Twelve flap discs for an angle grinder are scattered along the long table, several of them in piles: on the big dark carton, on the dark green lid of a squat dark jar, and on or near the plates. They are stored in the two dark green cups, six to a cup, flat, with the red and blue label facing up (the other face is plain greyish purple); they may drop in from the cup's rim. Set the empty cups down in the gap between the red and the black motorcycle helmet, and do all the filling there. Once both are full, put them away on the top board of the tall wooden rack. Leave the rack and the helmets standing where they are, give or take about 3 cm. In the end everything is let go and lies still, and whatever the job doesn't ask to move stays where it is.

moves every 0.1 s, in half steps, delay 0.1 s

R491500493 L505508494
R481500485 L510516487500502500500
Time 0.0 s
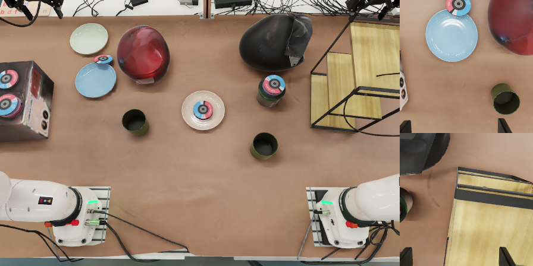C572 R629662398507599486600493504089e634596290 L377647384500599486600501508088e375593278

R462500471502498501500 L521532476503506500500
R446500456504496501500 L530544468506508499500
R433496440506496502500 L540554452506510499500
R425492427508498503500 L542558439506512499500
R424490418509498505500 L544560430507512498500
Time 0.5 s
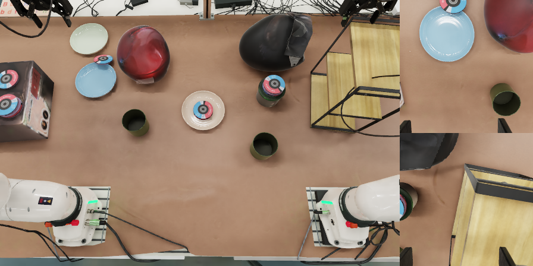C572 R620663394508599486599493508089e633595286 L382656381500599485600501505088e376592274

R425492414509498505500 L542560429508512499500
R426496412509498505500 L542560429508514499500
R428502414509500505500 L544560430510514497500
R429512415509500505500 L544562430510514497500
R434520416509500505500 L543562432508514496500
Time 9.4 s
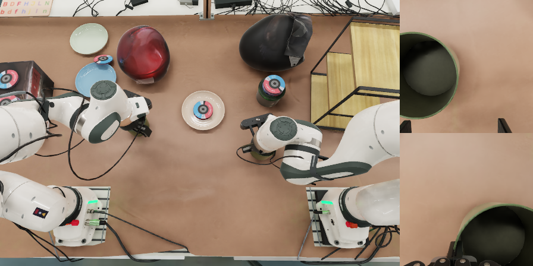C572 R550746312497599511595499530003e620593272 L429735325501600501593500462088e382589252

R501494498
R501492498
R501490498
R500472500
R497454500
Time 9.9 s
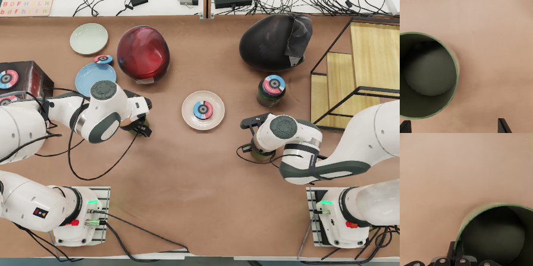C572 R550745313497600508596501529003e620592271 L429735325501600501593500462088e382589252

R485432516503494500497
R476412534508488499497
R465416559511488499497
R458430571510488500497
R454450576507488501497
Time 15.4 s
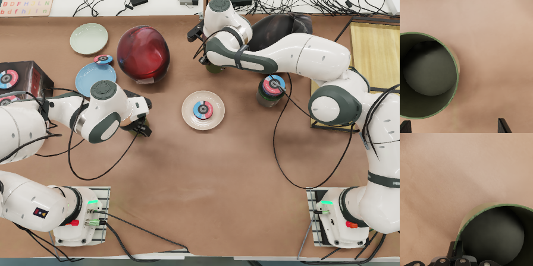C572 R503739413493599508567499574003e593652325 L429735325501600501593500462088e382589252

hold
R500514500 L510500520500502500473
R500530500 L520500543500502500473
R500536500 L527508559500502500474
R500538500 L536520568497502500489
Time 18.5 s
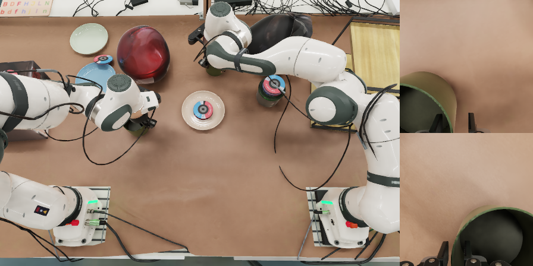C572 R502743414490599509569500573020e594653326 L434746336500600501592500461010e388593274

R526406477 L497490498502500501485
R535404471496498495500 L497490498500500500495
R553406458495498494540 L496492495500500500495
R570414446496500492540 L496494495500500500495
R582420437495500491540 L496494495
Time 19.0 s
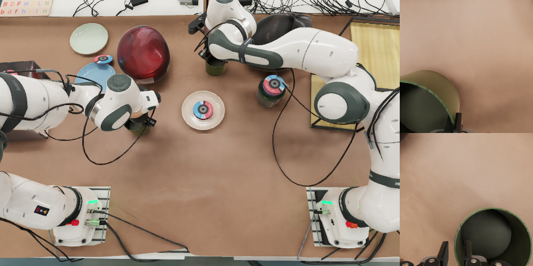C572 R504728414488599510569501572033e597645324 L435745337501600501592500461005e388593273

R573444442496502492540 L496494495
R578450439495516494540 L496492495
R583456435495532494529 L496490495
R570470446495528494517 L495490494
R580478443496532495500 L498474493
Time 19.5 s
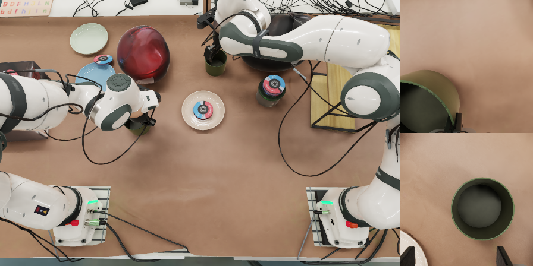C572 R514718407491599507578502563088e606629321 L435744337501600502592500461005e387592271

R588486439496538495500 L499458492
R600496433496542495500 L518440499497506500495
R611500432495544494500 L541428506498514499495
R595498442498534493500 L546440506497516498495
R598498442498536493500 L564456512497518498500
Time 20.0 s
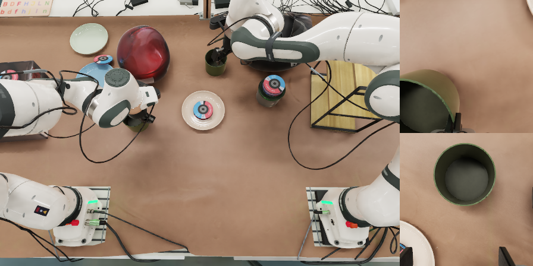C572 R526718399494600505591504542088e613618315 L437734339499600504591502458000e386591267

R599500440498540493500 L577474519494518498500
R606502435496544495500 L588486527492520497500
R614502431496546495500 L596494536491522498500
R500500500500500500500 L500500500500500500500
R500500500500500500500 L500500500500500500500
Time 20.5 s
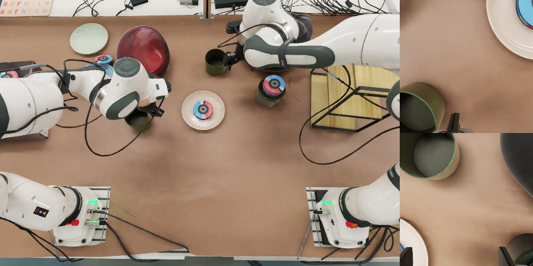C572 R537720393496600503597503522088e617611310 L447728343501600505588501452000e387591265

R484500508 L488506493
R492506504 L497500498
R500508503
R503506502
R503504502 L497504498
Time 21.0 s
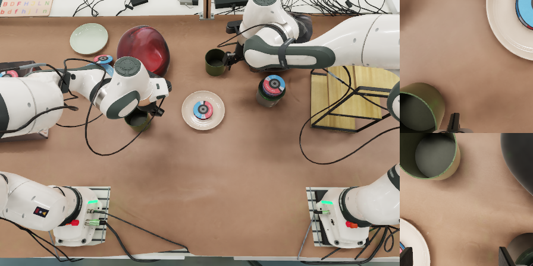C572 R534720393495600503597504523088e616611310 L446728343501600505588502452000e387591265

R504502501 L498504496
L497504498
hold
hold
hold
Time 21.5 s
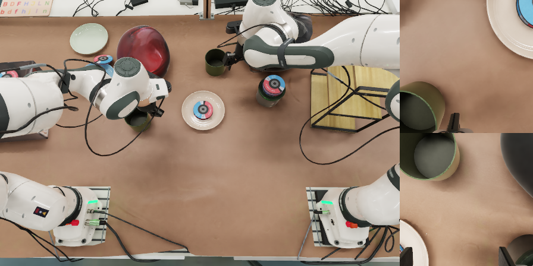C572 R534720394495600504597504524088e616612310 L445728342501600505588502452000e387591265

hold
hold
hold
R511498493500504500500 L491500495500506500540
R519500489498508499500 L482502491500512500540
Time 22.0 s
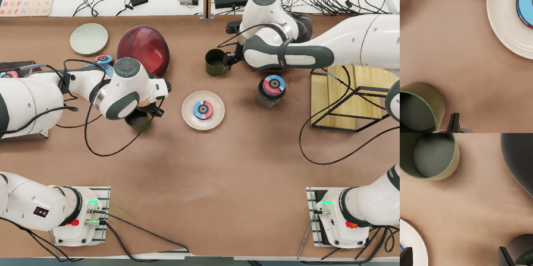C572 R535720394495600503597504524088e616611310 L445728342501600505588502452006e386591264

R537502478498516499500 L462502483497524500540
R555502469498524499500 L446502476497532500540
R573502455500532497500 L433502469496540499540
R585496449501538496500 L425502462497542498540
R591494444502540497500 L422502460497546498537
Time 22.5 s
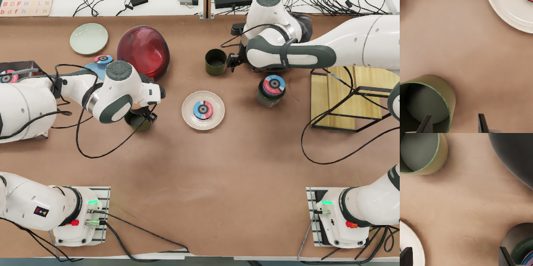C572 R542723390496600499599504510088e618608307 L434730338500600504575503434070e383590259

R593492443502540497500 L422502457497546498524
R595494442504540495500 L428506459497548498511
R595496442505542496500 L435510460495550496500
R593500443505542496500 L453518466496544495500
R588500445505540496500 L471520472496534495500
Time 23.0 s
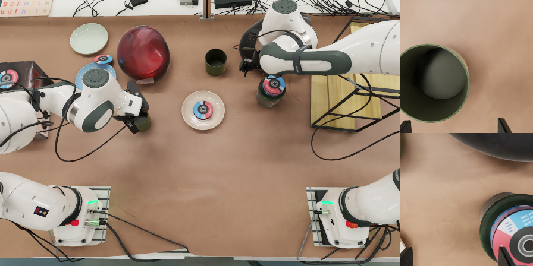C572 R556723381499600497599501488088e622602299 L419733332500600502553502415088e380589253

R571498457505530496500 L490516480496522495500
R562504462506528499500 L505510486498514496500
R553508468506528499500 L513502493498508496500
R548512471506528499500 L516500495498506496500
R545510474504524498500 L514498495498506496500
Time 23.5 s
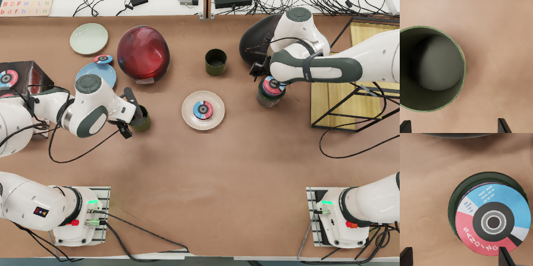C572 R564726376499600496596499474088e624599294 L417734331500600502548502412088e379589252

R536504480506520499500 L514498495498504496500
R531504483506516499500 L512498497
R527504485508514499500 L508498499
R525506484507514498500 L504498501
R527508485507514498500
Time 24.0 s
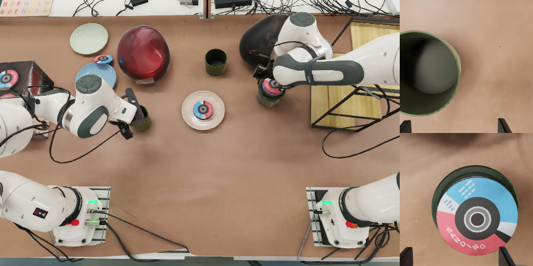C572 R566728375500600495595499467088e624599293 L418734330502600501546500411088e378589252

R527508485507514498500
R524504488508512499500
R522502492508508499500
R519498492508506499500
R518494493508506499500
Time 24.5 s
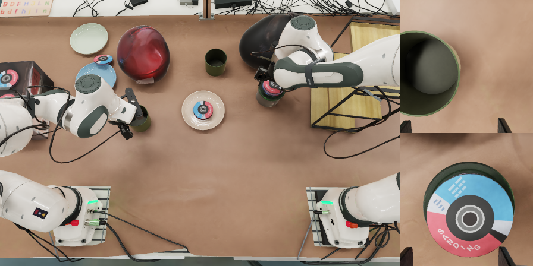C572 R568730374500600495594499465088e625598293 L418734330502600501546500411088e378589252

R518494493508506499500
R518494493507506498500
R517494491507504498500
R513494493
R509496495
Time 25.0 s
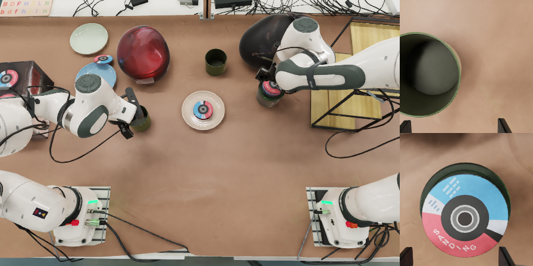C572 R569729373499600498593500462088e625598291 L419734330502600501546500411088e378589252

R504498498
hold
R498502503
R496504505
R496504505
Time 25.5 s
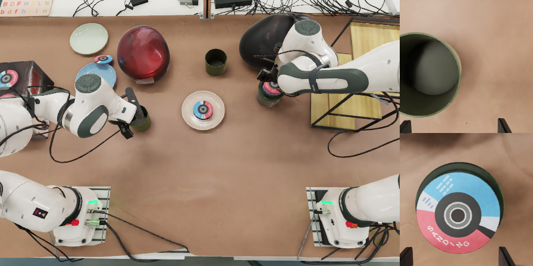C572 R570729372500600499593499463088e625597289 L419734330502600501546500411088e378589252

R496504505
R496504505
R496504505
R496504505
R496504505
R495504504
R495504504
R495504504
R495504504
R496504502
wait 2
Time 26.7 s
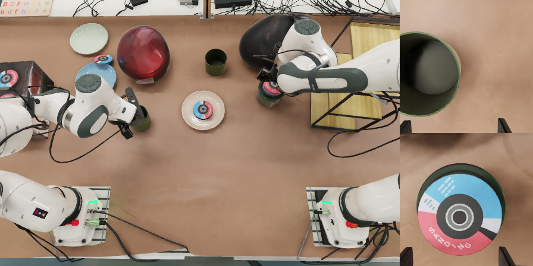C572 R570729373500600499593499463088e625597290 L419734330502600501546500411088e378589252

hold
hold
hold
hold
R507512498 L523506510500500500474
R510524497500502500500 L545510520500500500474
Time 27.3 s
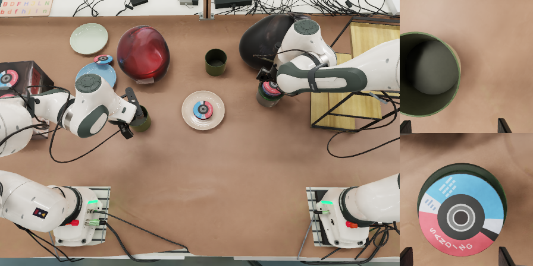C572 R570729373500600499593499463088e625597291 L419734330502600501546500411088e379589253

R510534497 L562518525499500502474
R510538497 L572530525497500500490
R510534497 L560542521
R510524500 L545548517
R512514504 L527550514
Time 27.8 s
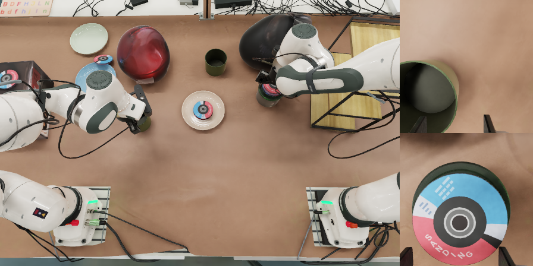C572 R570734373500600498593499462088e625599293 L428735333502600500546499411062e382590258

R514508508 L517548511
R514504511 L511544509
R513504513 L508542509
R511504511 L508538509
R509506512 L505538509
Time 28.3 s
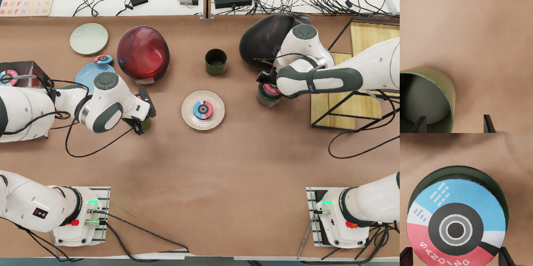C572 R571735374500600499592499462088e625599295 L429740334503600499546498411062e384591265

R505506509 L505534509
R505506506 L505532509
R505504506 L505526509503500502468
R506504505 L505522509503500502468
R506502505 L504520511503500502469
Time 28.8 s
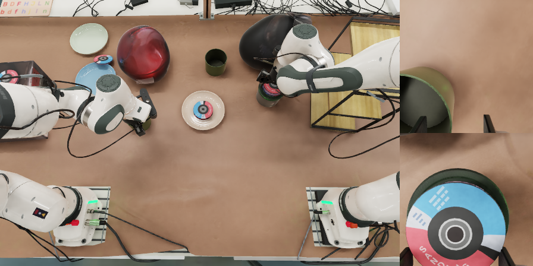C572 R571736375500600499592499462088e625599295 L429743333502600499546498411046e385591268

R505502504 L504518511504500501485
L504518511
L504516508
L502512504
L500506503
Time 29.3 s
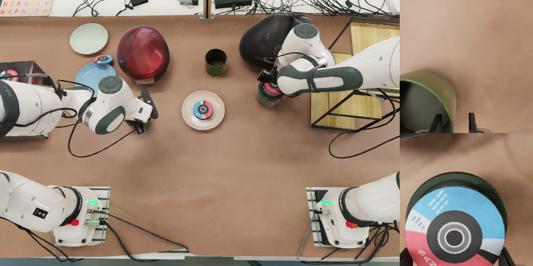C572 R572736375500600499592500461088e625599295 L430745334502600500547499411031e386592270

hold
L498496503
L496496502
L496496502
L496496499
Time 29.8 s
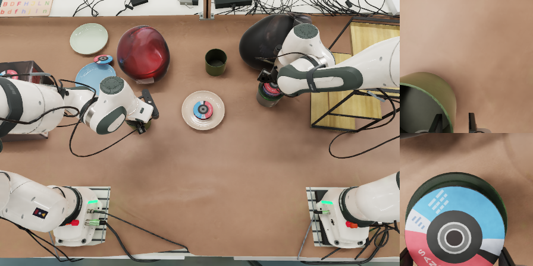C572 R572736375500600499592500462088e625599295 L430745335502600500546499411031e387592271

L497496500502500501469
L498494499502500501469
R498500499500500500483 L498494499500500500469
R498498499500500500483 L498492499500500500484
R498498499500500500483 L498492496500500500494
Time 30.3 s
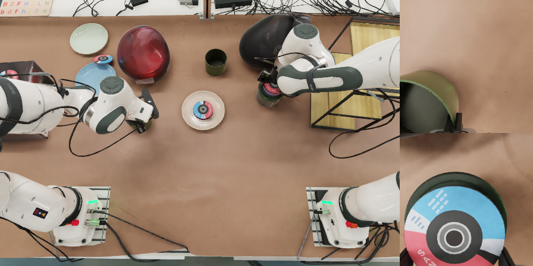C572 R572736375500600499592499462088e625599295 L430745335502600501547500412005e387592271

L498492496500500500495
R497482500 L498490496500502500495
R496464499 L498488496
R479432507500496500490 L500470497
R467404510501490498490 L501452498
R453406512501490498490 L510430510
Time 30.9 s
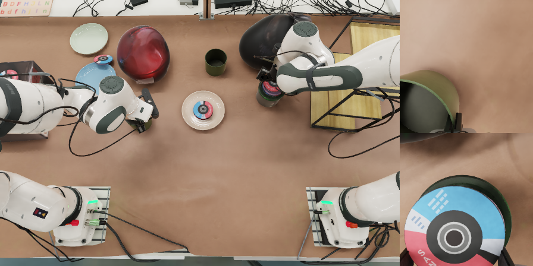C572 R570732378500600500593500464087e625599295 L430744336502600501547500412005e386592269

R445418508501490498490 L520410520
R452440503501492498490 L524410524
R456462504500492497490 L535416530
R459476507500494497490 L543426536
R457486513500494497490 L552432540494502498495
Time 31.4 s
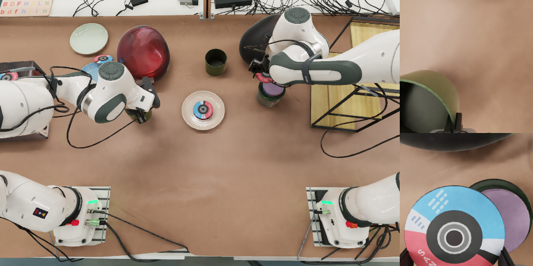C572 R558722381500600503596501471087e623599294 L434729344501600504547503412005e384590264

R466492511 L544450529494502498495
R463498515497496498490 L548452532492502497495
R458500518498496496490 L553456536492502497495
R451500520 L558454545491502498495
R459498517498498496490 L553468536491502498495
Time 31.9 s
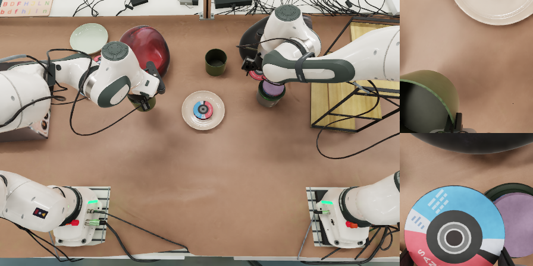C572 R552722384500600504597501476087e621602298 L440719352501600504547503412005e384591265

R458500515 L555468540491502498495
R458502518498498496490 L558468543493502499495
R454502520 L562460551493502499495
R462502516500500497490 L553468539493502499495
R476498512 L555466543493502502495
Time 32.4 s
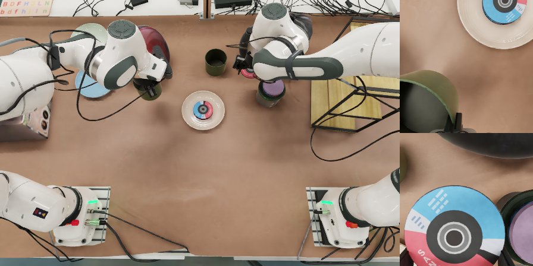C572 R544723387500600505598501480087e618605302 L447711361502600503547502412005e386592270

R491496505 L558464545493502502495
R500492503498506496490 L565458553493502502495
R503490502498506496490 L555470540494502501495
R503490500498506496490 L557474544494502501495
R503490500498506496490 L558476545494502501495
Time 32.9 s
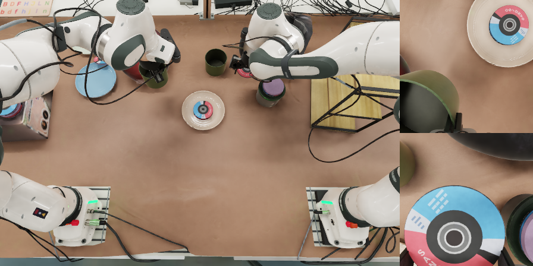C572 R542724387500600504598501480087e617607304 L454702371502600503547502412005e389595277

R501492498 L567476554493502502495
R498494499 L575478563493502502495
L583488569493502502495
L585498573494502501495
L585510573494502501495
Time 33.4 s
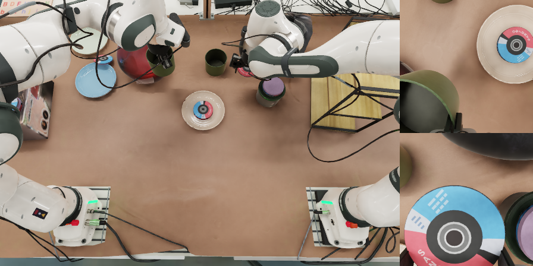C572 R542723387501600504598499478087e616607304 L463697382502600503547502412005e393600286

L585518573494502501495
L582530571494502501495
L581540568494502501495
L575556563494502501495
L570566557494502501495
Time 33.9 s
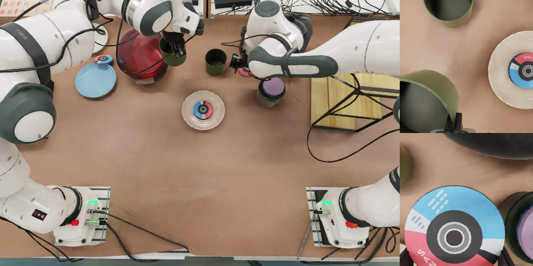C572 R542723387501600504598499478087e616607304 L474703397502600503547501412005e401612301

L562578548
L555582543
L553584539
L552584538
L552584538
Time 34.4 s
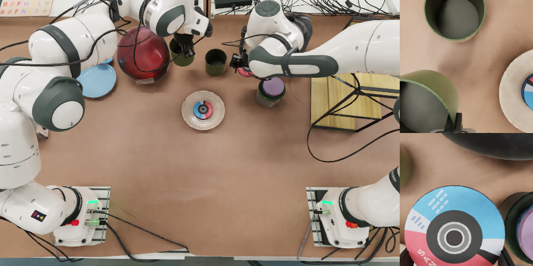C572 R542723387501600504598499478087e617607304 L480718405502600501547500412005e407625311

L551582535
L545562527
L541554522
L535546517
L533540513
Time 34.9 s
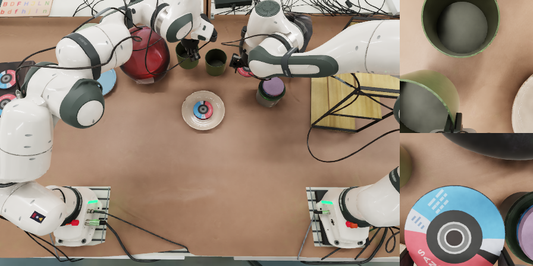C572 R542723387501600504598499478087e617607304 L484729410502600501547500412005e411636316

L530538510
L528530506
L525526504
L523524500
L521522499
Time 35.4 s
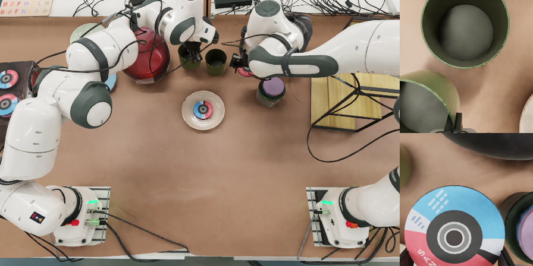C572 R542723387501600504598499478087e617607304 L486734412502600501547500412005e413641317

L520524498
L520524498
L520524498
L520518498
L520512498
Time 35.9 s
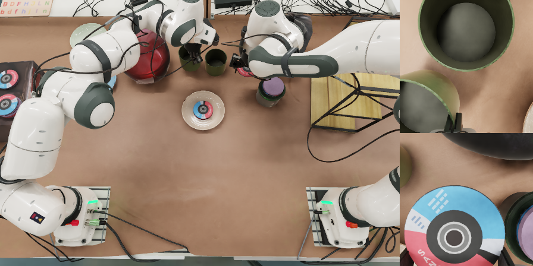C572 R542723387501600504598499478087e617607304 L486738412502600500547499412005e414644318

L520508498
L521506496
L518506496
L511506496
L502504497
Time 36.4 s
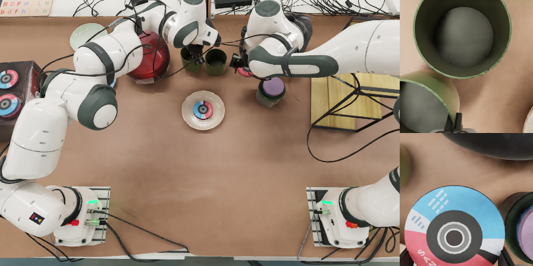C572 R542723387501600504598499478087e617607304 L489738412502600501546500411005e415646318

hold
L496498499
L497496498
L500496497
hold
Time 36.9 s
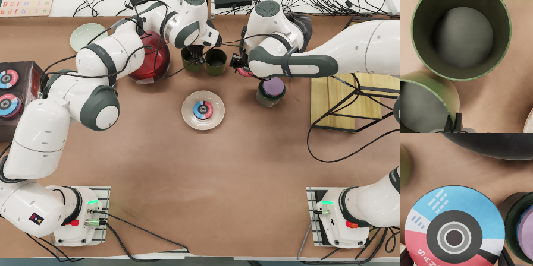C572 R542723387501600503598499478087e617607304 L488739412502600501546500411005e416647318

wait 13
L501514496
L498530496
L498536496
L500542497
L503538502
L505532506
L507526508
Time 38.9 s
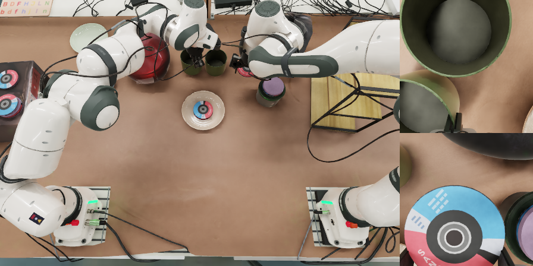C572 R542723387501600503598499478087e617607304 L487743410501600499546499411005e416647318

L507522511
L507518511
L507516511
L507516511
L507516511
